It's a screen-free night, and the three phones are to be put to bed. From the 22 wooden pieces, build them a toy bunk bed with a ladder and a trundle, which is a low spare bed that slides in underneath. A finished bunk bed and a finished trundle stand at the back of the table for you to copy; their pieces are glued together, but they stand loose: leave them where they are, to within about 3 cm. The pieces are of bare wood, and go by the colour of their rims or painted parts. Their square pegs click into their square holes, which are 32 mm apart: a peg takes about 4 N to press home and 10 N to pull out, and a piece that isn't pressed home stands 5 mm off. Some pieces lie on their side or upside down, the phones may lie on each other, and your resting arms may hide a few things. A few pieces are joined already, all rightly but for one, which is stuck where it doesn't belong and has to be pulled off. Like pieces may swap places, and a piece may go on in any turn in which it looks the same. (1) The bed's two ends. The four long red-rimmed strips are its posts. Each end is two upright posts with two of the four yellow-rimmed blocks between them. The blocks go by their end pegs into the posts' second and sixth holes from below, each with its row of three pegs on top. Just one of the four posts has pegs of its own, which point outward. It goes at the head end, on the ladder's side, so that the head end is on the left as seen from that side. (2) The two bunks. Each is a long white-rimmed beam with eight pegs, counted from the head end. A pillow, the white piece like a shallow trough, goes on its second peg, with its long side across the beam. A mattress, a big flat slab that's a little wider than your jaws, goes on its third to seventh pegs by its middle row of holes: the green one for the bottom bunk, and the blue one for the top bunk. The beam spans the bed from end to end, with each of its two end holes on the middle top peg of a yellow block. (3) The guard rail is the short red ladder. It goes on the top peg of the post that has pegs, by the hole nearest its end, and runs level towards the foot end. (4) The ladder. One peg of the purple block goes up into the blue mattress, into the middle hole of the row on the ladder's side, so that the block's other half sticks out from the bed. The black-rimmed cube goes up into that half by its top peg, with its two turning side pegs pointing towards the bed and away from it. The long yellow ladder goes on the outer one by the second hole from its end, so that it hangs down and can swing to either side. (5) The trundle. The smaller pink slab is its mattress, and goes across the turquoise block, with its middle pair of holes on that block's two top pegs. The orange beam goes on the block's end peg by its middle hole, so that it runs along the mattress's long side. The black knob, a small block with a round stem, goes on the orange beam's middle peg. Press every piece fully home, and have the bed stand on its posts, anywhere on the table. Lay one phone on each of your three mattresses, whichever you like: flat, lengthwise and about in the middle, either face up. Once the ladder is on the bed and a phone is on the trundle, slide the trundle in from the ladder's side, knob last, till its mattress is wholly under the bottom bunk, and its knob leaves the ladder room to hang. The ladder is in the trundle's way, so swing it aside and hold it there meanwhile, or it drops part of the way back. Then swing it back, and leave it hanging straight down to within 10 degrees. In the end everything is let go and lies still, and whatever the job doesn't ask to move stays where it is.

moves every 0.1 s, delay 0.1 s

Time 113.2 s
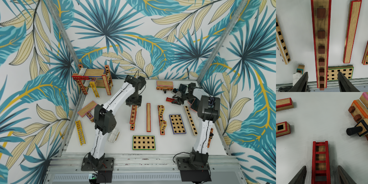C551 R584721401432570524533500594056 L498683362498600501599502488053

R495508502
R497506502
R499504502
R499502503501500497500
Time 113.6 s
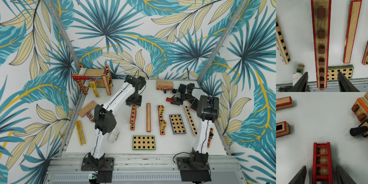C551 R583722401432570523533501595056 L498683362498600501599502488053

R499502503501500497500
R499502503501500497500
R499502503501500497460
R500501502501500498460
R501500501501500499463
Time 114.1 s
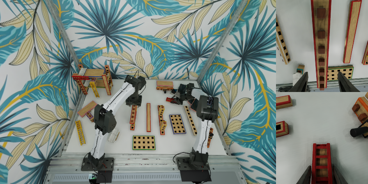C551 R582723401433571523532500595031 L498683362498600501599502488053

R501500501500500499470
R501500501500500499470
R501500501500500499470
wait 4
R502490497498500500490 L493497504501504498500
R502480492496500500490 L485494508502508497500
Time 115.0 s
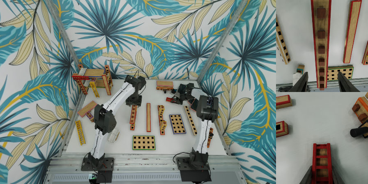C551 R582723401434571522532500595031 L498683362499600501599501487053

R501470493495501501490 L466488511504508495500
R500461495495503502490 L452483512506507494500
R485452503498502502490 L439477506508507493500
R470447508 L435474502511507493500
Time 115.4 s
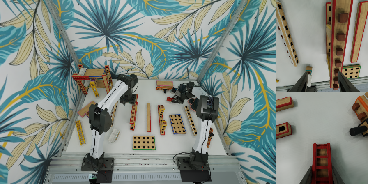C551 R583718401436574519534505594031 L482681366502600502599499484053

R447444509501498502490 L434478493512508494500
R432443508501495502490 L435482489512509495500
R426445503501495502490 L438488483513509496500
R428449499500496503490 L439491480514510497500
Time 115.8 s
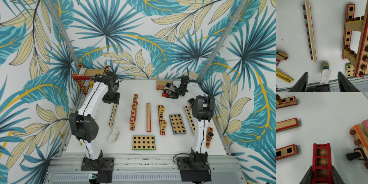C551 R563705406436574518528502596031 L457675362506599510598496483053

R431460492497497503490 L442495472515509499500
R433464489497498503490 L444496469516508501500
R434468486497497504490 L452502463515506502500
R434473483498496504490 L459507461514504503500
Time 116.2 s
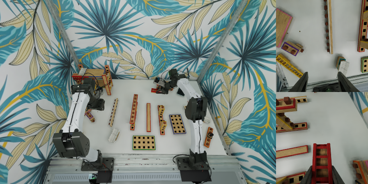C551 R539692404434574515522500598031 L436674349506598521598498482053

R442478482497497504490 L473511466511502503500
R450480482498497503490 L482511473508501502500
R460481483498498503490 L493507489506502501500
R465482485499498504490 L498504499505503500500
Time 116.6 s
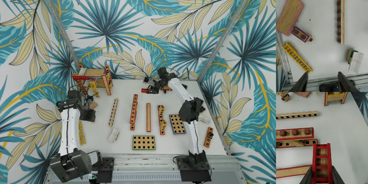C551 R521686398433573511516501599031 L427677337503596527599501485053

R470484488499499504490 L502502506505503500500
R473485491500499504490 L502502506504502500500
R474485496504498506490 L502502505504501500500
R475487498506497507490 L502502504503501500500
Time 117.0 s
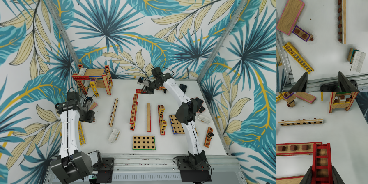C551 R512683395431572509514501599031 L427677337503596528599502483053

R486502497502498504490 L502501503503501499500
R498512494498499502490 L502499503
R503507495 L501499502
R503494498501500503490
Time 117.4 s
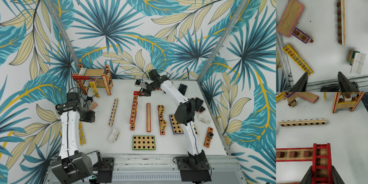C551 R508688393430571507512502599031 L427677338504595531598502483053

R504492499
R504493499
R504493499
R504493499
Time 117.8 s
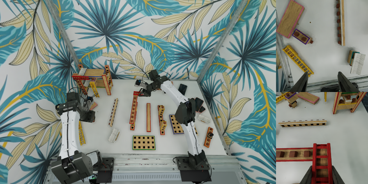C551 R508688393430571507512502599031 L427677339504595531598501482053

R504493499
R503493499
R502493499
R501492499
